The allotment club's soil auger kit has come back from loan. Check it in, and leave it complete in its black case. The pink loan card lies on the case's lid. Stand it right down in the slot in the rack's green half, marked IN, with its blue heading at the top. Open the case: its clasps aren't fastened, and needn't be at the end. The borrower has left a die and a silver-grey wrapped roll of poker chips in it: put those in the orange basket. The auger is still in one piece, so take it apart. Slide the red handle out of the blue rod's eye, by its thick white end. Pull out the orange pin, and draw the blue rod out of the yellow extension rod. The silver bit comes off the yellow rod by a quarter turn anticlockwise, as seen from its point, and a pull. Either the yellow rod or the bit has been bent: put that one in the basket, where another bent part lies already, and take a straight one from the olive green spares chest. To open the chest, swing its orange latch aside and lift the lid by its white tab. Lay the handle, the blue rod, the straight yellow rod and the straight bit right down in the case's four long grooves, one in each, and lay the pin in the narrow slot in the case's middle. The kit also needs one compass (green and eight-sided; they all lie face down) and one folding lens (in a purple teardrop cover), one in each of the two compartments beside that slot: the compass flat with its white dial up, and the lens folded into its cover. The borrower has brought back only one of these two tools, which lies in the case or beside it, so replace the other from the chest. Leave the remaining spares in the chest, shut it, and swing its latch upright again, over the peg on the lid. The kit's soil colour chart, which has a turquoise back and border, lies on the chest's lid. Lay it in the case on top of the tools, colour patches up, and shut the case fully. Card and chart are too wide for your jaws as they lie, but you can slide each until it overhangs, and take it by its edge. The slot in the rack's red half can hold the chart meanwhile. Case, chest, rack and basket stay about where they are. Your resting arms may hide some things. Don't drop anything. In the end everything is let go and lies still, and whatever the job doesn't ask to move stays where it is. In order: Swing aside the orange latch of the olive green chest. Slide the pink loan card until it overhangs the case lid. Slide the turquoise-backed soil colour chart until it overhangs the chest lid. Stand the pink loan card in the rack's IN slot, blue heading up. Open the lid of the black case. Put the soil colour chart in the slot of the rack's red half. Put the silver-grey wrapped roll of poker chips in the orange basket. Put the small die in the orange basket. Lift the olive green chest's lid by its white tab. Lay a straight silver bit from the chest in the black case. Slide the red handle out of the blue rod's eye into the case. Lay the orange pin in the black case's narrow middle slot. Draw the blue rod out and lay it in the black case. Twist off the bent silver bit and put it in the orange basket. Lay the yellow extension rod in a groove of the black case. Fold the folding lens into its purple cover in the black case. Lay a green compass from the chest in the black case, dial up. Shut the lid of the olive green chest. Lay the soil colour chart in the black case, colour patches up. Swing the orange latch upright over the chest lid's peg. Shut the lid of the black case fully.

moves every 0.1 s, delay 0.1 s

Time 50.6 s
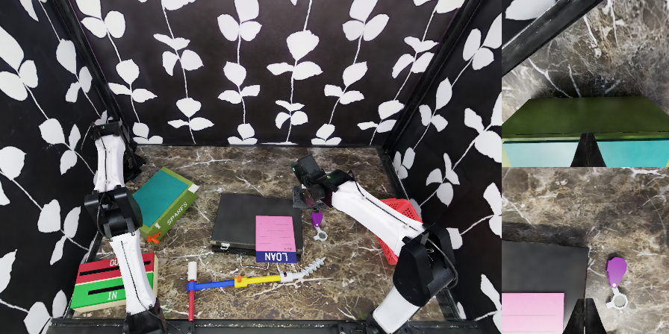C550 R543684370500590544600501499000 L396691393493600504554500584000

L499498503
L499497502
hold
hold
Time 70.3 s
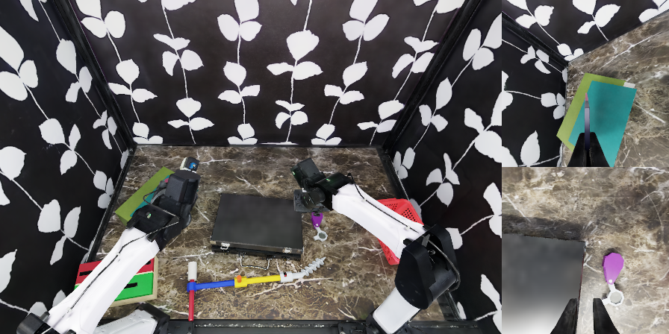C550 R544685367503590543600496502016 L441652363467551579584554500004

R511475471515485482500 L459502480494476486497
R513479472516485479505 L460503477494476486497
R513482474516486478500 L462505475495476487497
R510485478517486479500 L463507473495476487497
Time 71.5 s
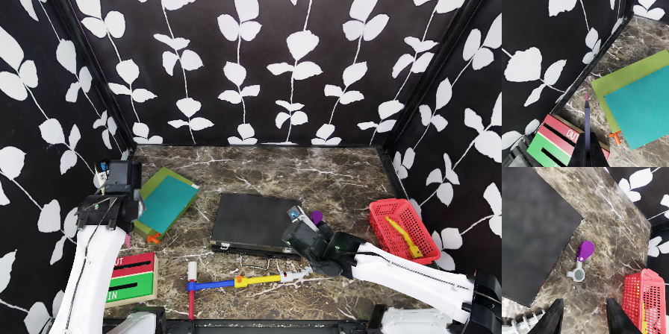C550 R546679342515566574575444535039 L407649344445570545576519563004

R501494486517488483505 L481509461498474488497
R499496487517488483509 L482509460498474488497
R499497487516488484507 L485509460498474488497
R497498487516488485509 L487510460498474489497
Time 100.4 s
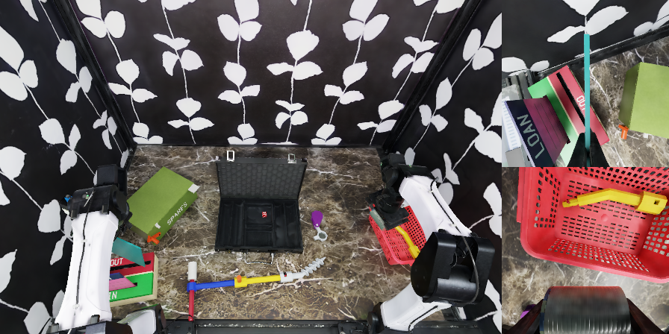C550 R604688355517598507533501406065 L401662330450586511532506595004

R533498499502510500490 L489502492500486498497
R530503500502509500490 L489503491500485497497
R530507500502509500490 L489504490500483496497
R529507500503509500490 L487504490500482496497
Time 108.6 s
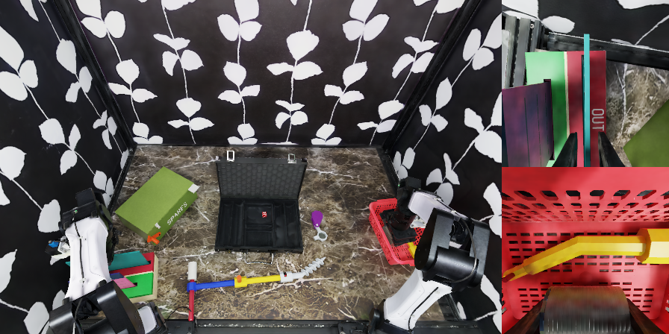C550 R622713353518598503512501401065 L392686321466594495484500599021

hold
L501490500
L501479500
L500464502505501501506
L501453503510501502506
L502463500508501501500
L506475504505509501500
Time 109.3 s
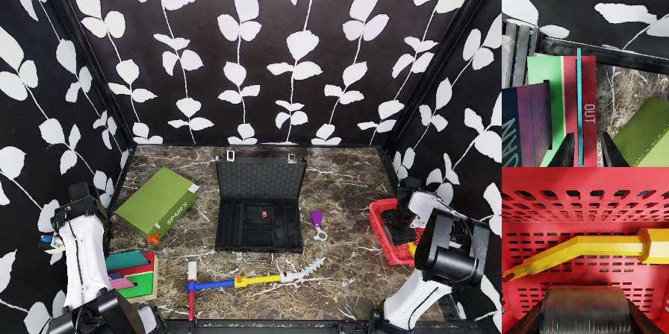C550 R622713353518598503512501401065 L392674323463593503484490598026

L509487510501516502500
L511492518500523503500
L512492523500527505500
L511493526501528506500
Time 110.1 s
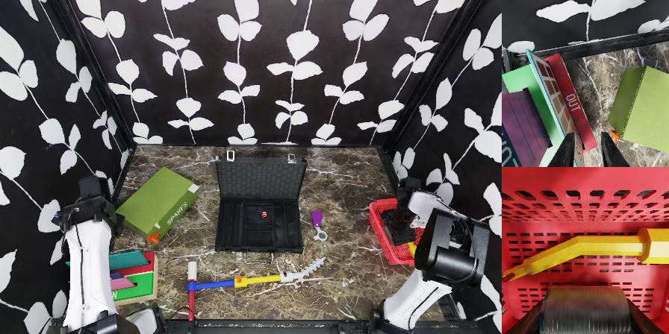C550 R622713353518598503512501401065 L398671331461590518524491597026

L512498529501529509500
L513499529502529509500
L513498530503528509500
L513497530503528510500
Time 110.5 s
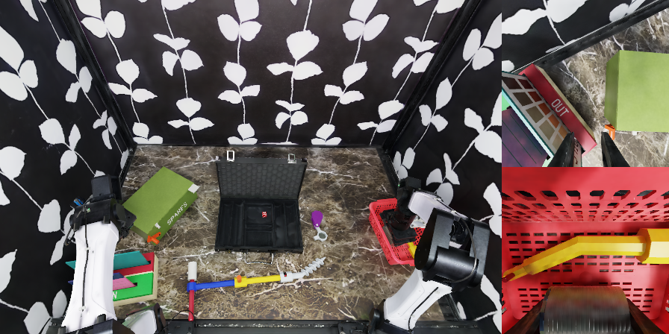C550 R622713353518598503512501401065 L402673337462588528550494587026

L515497531503528510500
R500500500500500500518 L516497531504528511500
R500500500500500500518 L516498531504528511500
R500492500500500500516 L516498530505528512500
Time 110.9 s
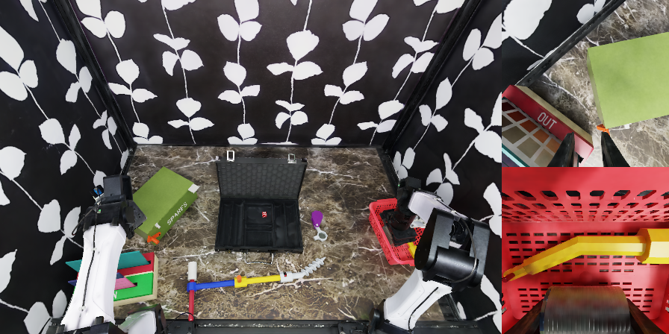C550 R622713353518598504512502401080 L408674345464585539573500568026

R499485498 L517497531505528512500
R496472492497500502500 L518496530506528512500
R494462486495500503500 L519495531507528513500
R487456487496497502500 L518495529507526513500
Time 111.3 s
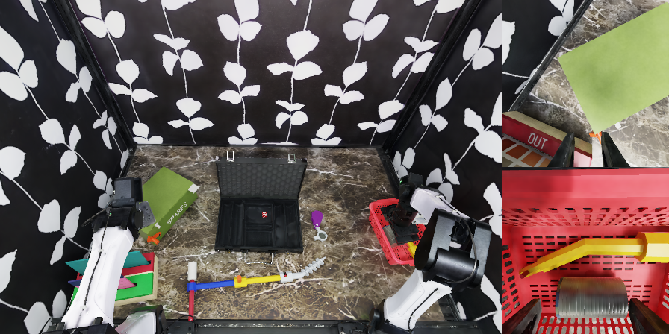C550 R622707354518598504512502401081 L413677351467581548588508547026

R480456489497495501500 L518494528507524512500
R479465489497494501500 L515492525507520510500
R474476494499491499482 L516492525508521511500
R474484498501490498482 L518494525508523512500
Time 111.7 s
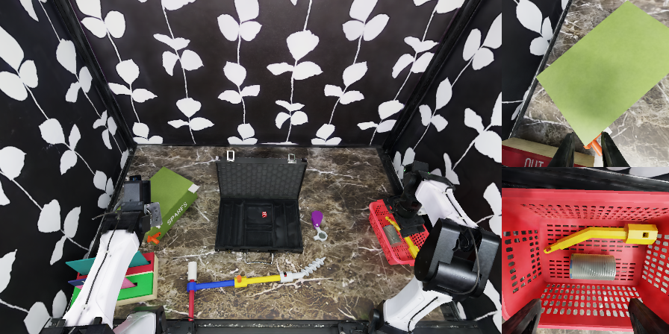C550 R618694355519598507517503402074 L417678355470577557595517528026

R466488501503487497487 L519495525508523512500
R460489502503485497500 L519493524508522512500
R461492501503485497500 L517491523509519511500
R460494501503485496500 L517492523509519511500
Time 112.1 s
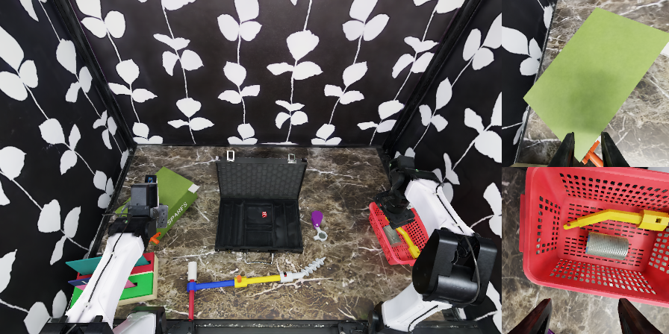C550 R608689358521597514531507405061 L421680359474573563596525511026

R461496501503484495500 L517493522509519512500
R464497502503485495500 L516492521509517511500
R464498504505485496494 L517492521509517511500
R463499506505485496494 L517492521509517512500
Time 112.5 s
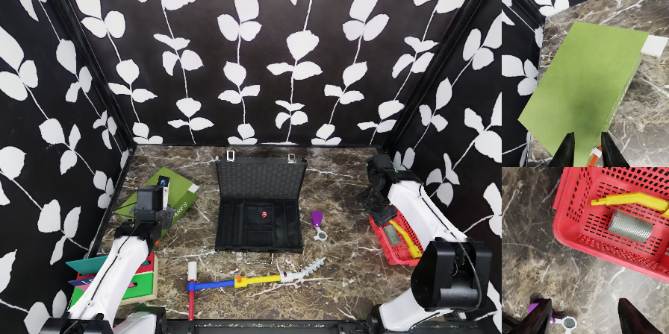C550 R594687360523595522549509413059 L426681362477568570593536495026

R464500505505486496500 L516493520509517511500
R465501505505486496490 L517495521509518513500
R467503504504486497490 L519496522510520515500
R465504505505485496492 L520497522510520516500
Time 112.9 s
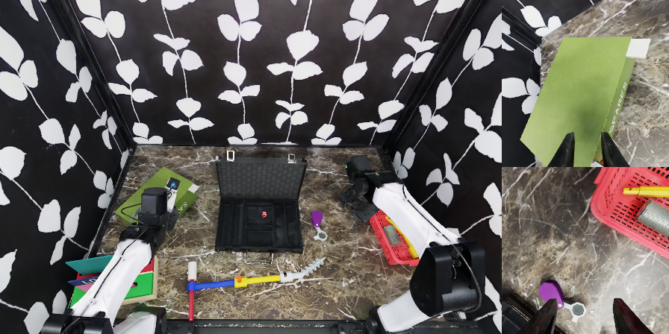C550 R581686363522593530562510423047 L429683365481563575586548482026

R461504507505483496500 L520495521511519516500
R463505506505484496500 L517492520511517514500
R463507508505484495500 L517491520511516513500
R462509509505483494500 L516491520511515513500
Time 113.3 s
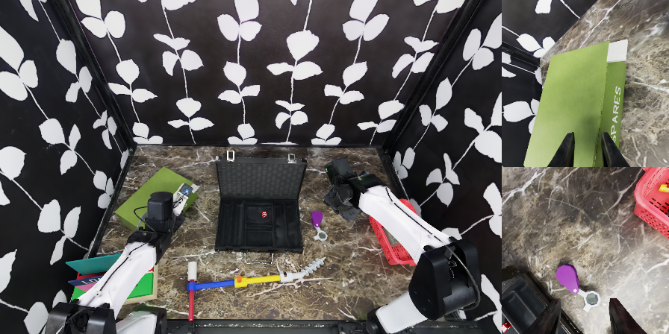C550 R570685365519590539574513434044 L433685368484558580576559472026

R463511509505484494500 L517492518511515513500
R462513510505483494492 L517493517511515514500
R461512511505483494492 L517493517512516515500
R467512509504485495500 L516492517512514513500
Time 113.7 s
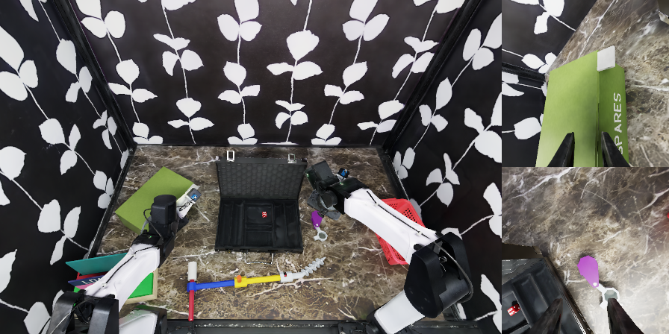C550 R556687368515587548586512450037 L436688370487552585561571466026

R466512509504485495493 L517492517513515515500
R464510510505485496493 L519492518514516517500
R458511512506483496500 L519492518515516517500
R454511513507482496500 L518492518515515517500
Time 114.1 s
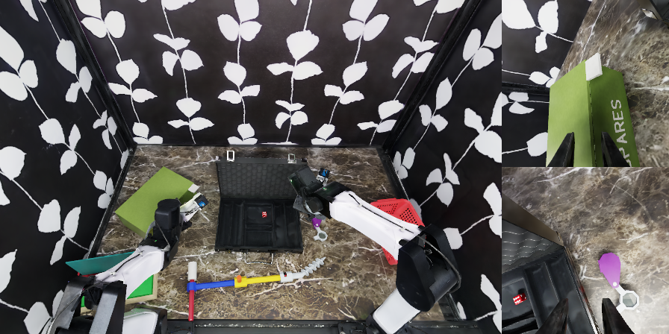C550 R546690370512585551592509463030 L438691372490546588547580463026

R456509515507482496500 L516488517515513515500
R456511515507483497500 L516486517515513514500
R456513514507483497500 L517487517515512515500
R457515512507483497500 L516489516515512514500
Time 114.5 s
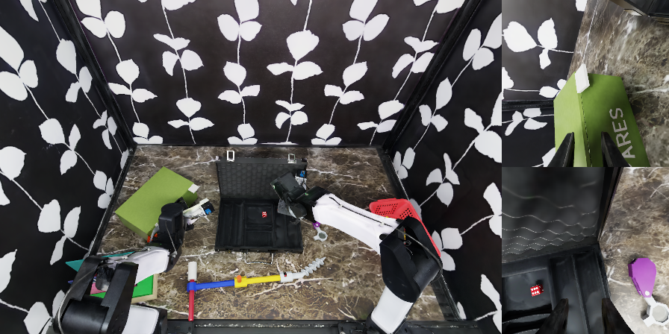C550 R532694373505582557598506482030 L441693376494539592527589464026

R459516510506484497500 L516491514514511514500
R463514510506486497500 L514489513514510512500
R467512510505488498500 L514486512514509510500
R472510509505490499500 L513486511513508508500
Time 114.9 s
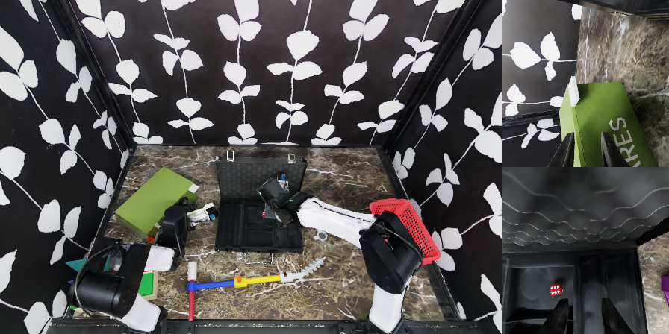C550 R521700375500580560600502497030 L443696378496533594512594468026

R479508507504492500500 L512486509511507506500
R483507506503493500500 L511487508510506505500
R484507505503494500500 L510489506509506504500
R484507504502494500500 L510491506508506503500
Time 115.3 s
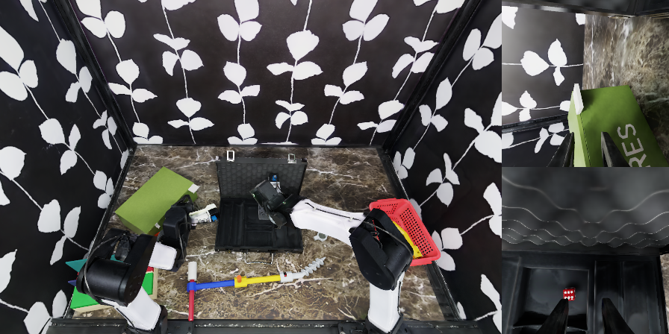C550 R517701376497578562600501503030 L444695380498527596504596473026

R484508503502494500500 L510492505507505503500
R485508502502495500500 L510492505507505503500
R486508503502495500500 L509492505507505503500
R488507502501496500500 L509493504506504502500
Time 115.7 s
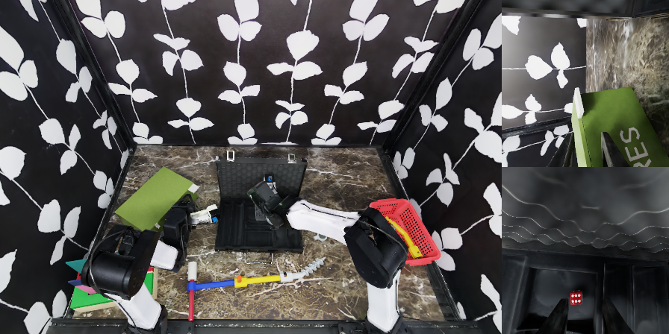C550 R514703377496578563600500507030 L445695380499525597500597475026

R491505501 L508493504505504500500
R494505500 L508492503505503500500
R495505500 L508493503504503499500
R495504500 L507493503504503499500
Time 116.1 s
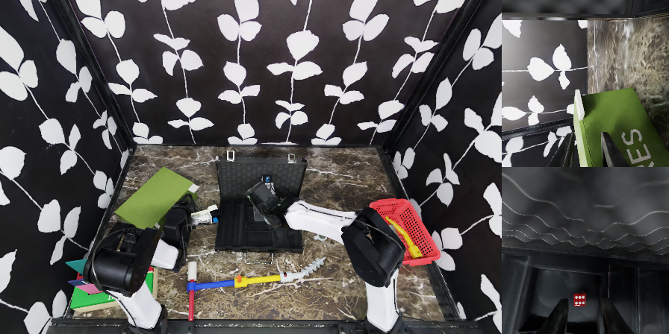C550 R513703377495578563600500508030 L445695381499524597499597476026

R495505500 L507494503504503499500
R495505499 L506494503504503499500
R496505499 L505495502503502499500
R498506498 L503495502
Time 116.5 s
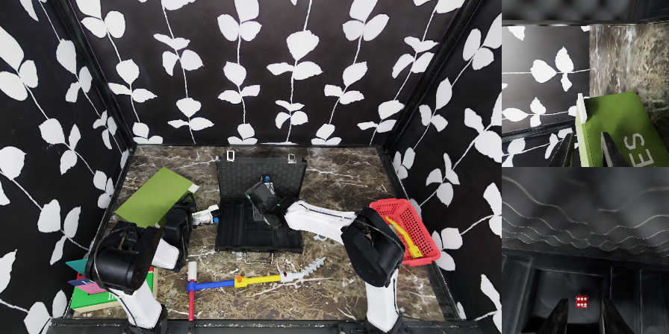C550 R512703377494577564600500508030 L446695381501522597499597478026

R500505498 L502497501
R501505498
R501505497
R501504498
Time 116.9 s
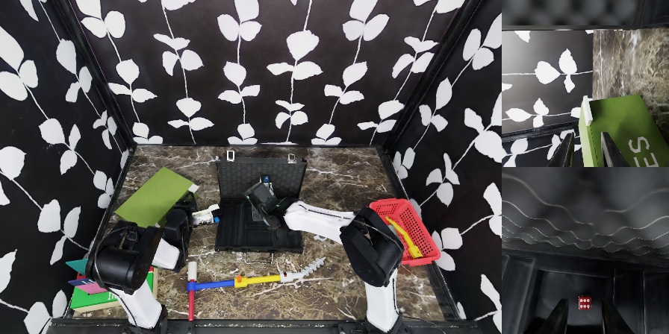C550 R511703378494577564600500509030 L447693381502520598499598480026

R501503498
hold
hold
hold
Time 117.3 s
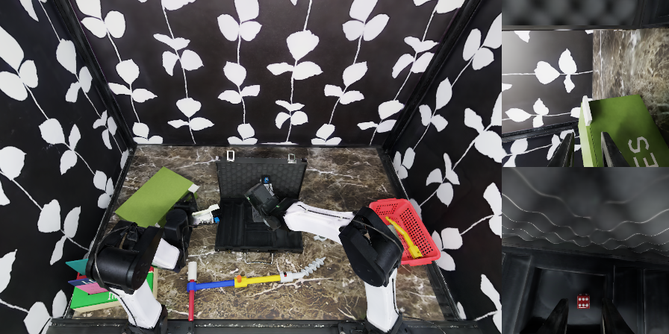C550 R512705377494577563600500509030 L447693381502521598499598480027

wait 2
R498505501500499501500
R495511503501498502500
R495517503501497501500
R496520503501497501500
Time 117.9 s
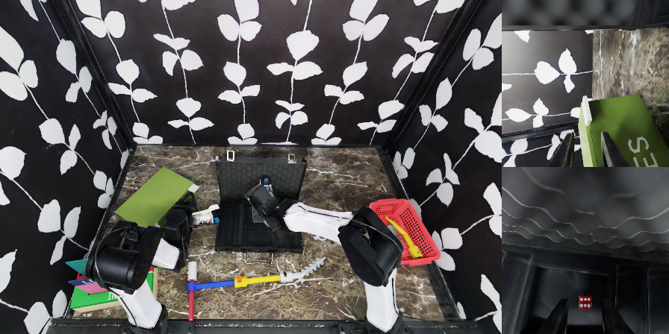C550 R511706377493577563599501510030 L447694381502521598499598479027

R497516503
R497511504
R497507505
R498507504501499501500
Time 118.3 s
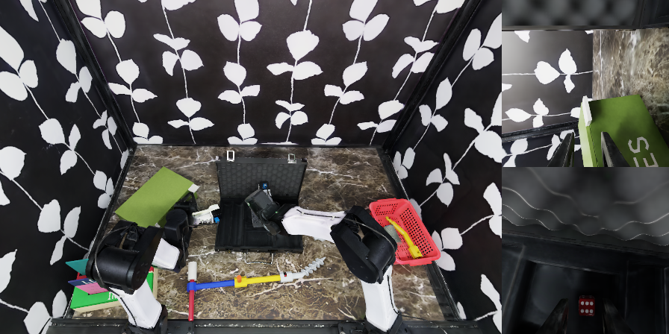C550 R510713377491577563599501513030 L447693381502520598499598480027

R500508503
R502509502
R502506502500501500500
R502504502
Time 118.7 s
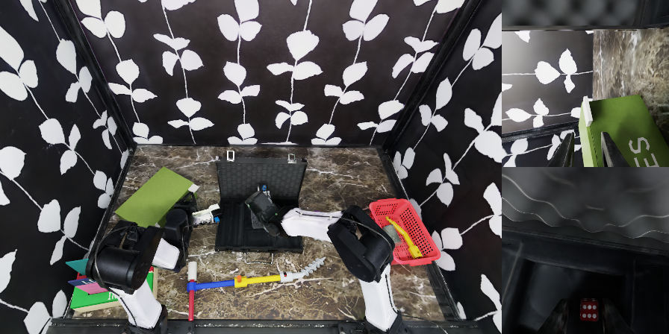C550 R510715376491578562599501514030 L447693381502520598499598480027

R502503501
R502503501
R502503501
R503503502
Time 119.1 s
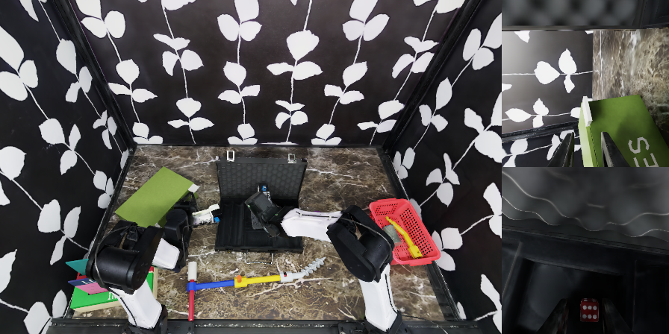C550 R510715376490577563599501514030 L447694381502521598499598479027

R503503502
R503502501
R502502500
R503502500499501499470
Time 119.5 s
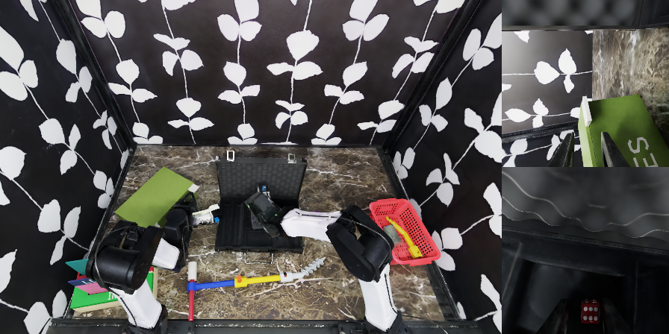C550 R510715377490577563599501514030 L447694381502521598499598479027

R503502500499501499470
R502501500500501499486
R502500500500501499486
R502500500500501499486
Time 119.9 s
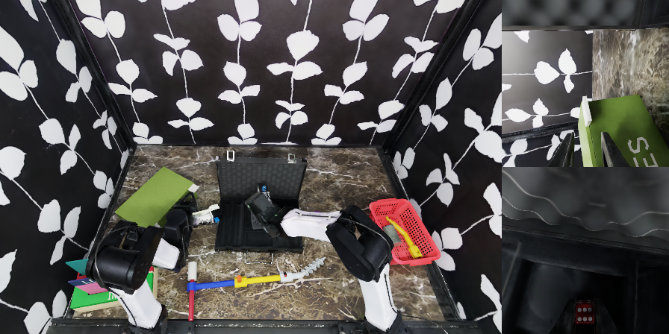C550 R510715377490577563599501514015 L447694381502521598499598479027

R502500500
R502500500
hold
hold
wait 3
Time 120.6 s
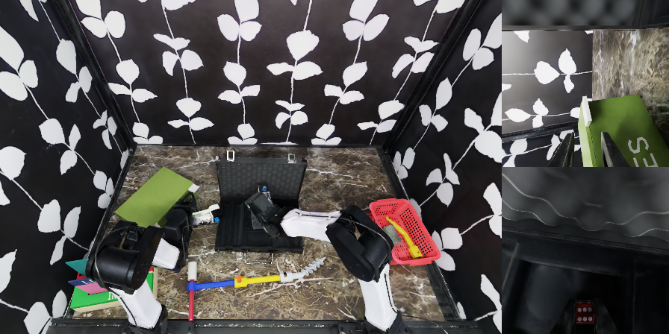C550 R510715377491577563599501513015 L447694381502521598499598479027

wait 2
L502501508
L503503517500501500500
R499495500 L504505523
R499490500 L502507523499501501500
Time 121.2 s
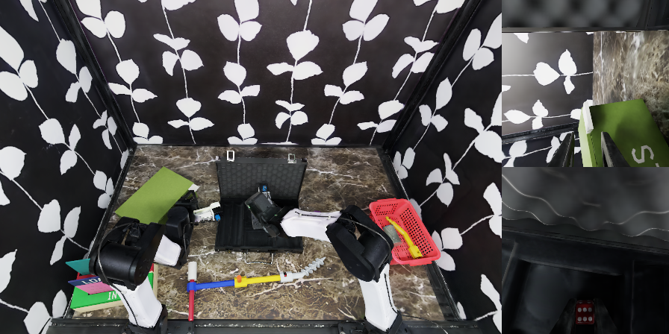C550 R511715377492577563599500513015 L448694386502520598499598480027

R500481498499499499490 L501507520499501501495
R501472498498499499490 L500506519499501501495
R507460494498499499490 L499504512499501501488
R512448491499500500490 L497502506499501501490
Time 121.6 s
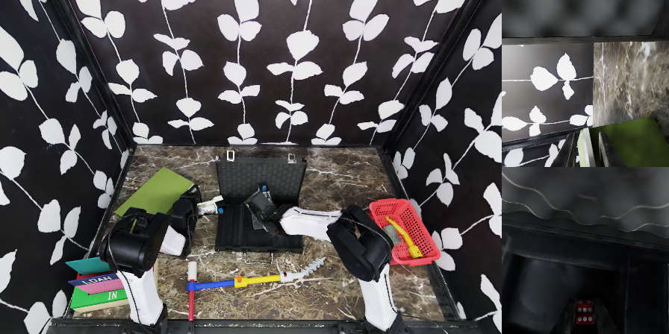C550 R512715375496581559599496513015 L450695392503521598499598479021

R511445493 L495502501499500501494
R517450491501500501490 L495500500498500500500
R524460487499500499490 L495497500498500499500
R532467481497500497490 L495494500498500497500
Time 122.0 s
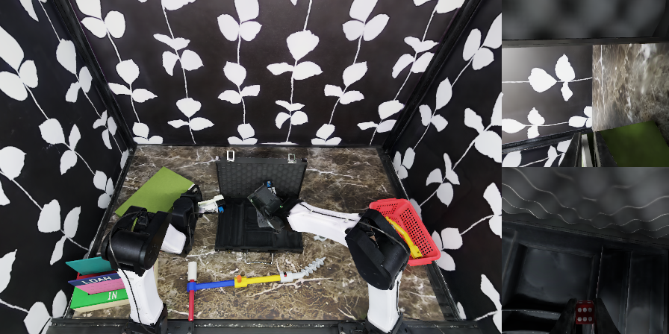C550 R517705371499583556599493513015 L450696392503522598499598478013

R528474483498500497490 L495492500
R530477481497499497490 L495488500498500495500
R532479480496499496490 L495484500498500492500
R537478477495499496490 L495480501498500490500
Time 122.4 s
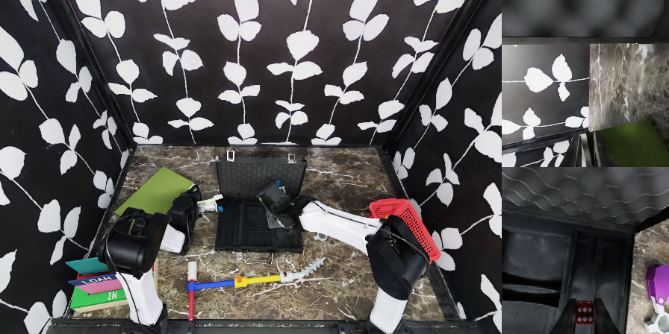C550 R528699365505586551599488512015 L450696392504526597503597474013

R529479482497498498490 L496481501499500491500
R529480482497498499490 L495475503498500489500
R531482480495497499490 L493468504498499486500
R535482478494498499490 L492462504497499483500
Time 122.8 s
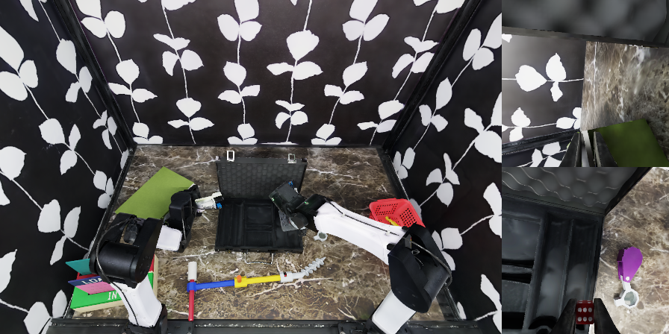C550 R537695360509587548598483511015 L450695392506532595510594468013

R537481478493497500490 L490458506498498482500
R537483477493497501490 L489458507497497481500
R537486477492496501490 L488459507498497481500
R537489477492495501490 L485456509498497481500
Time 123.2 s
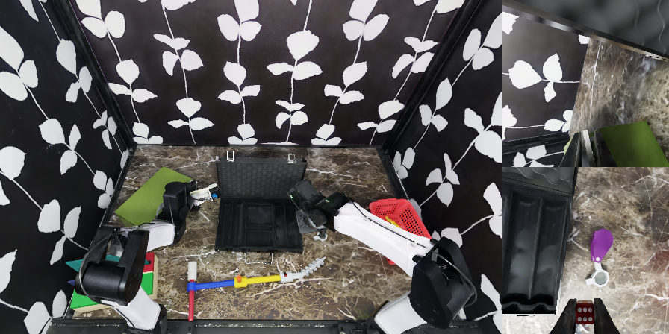C550 R550690355513590541598481511015 L449689392512539591525588459013

R537489478492494501490 L483455510499496481500
R535491479492494502490 L482455511499496482500
R535491480492494503490 L480456511499495482500
R535492481492493503490 L478457511498495482500
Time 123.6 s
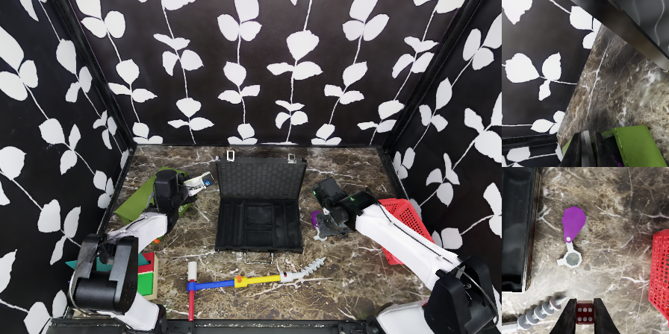C550 R564688349515593533597480513015 L447682394518544588541578453013

R534493482493493504490 L480458509498495483500
R534494482493492505490 L478459509499495483500
R534495483494492505490 L476460510498495483500
R532496484494491506490 L476462510498495484500
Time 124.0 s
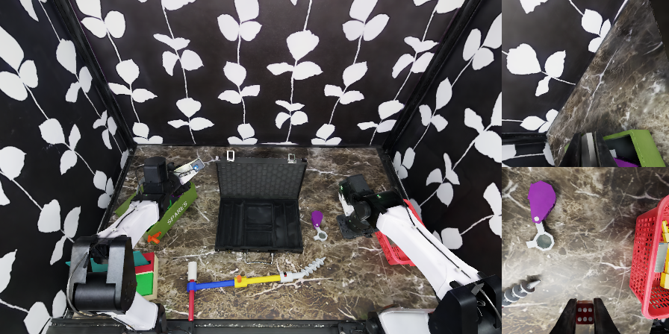C550 R580686344514596523597482514015 L442673398523547585557565449013

R532496486495491506490 L474466511498494484500
R532497488496490507490 L475474511497495485500
R532496490497490507490 L477478511496496485500
R531497494499491507490 L476480512496495485500
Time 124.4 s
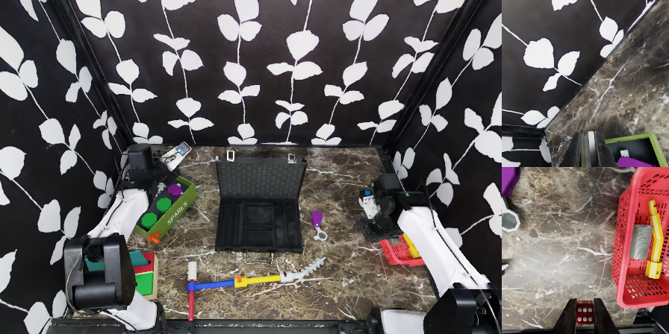C550 R595687340512598515598486515015 L436664402525546585569553451013

R531498498500491507490 L475482513495494484500
R533500503501492507490 L475484512494494484500
R520498506502492506490 L481488508496496488500
R520499510504493505490 L480490508496496489500
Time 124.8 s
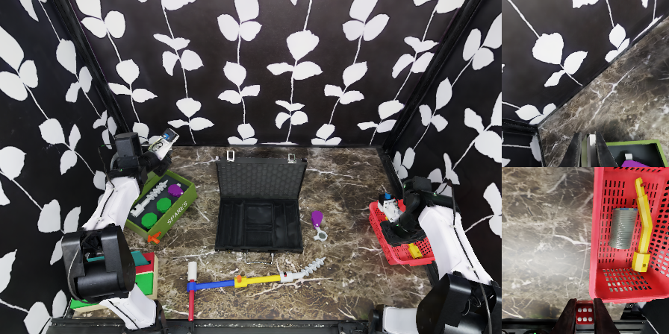C550 R607688337508599509598491515015 L430660405527547584577541452013

R523501513505495505490 L479491508496496489500
R533504515506498506490 L473488512496495488500
R528503515506498505490 L475490510497495490500
R525507518508498504490 L474492511495494488500
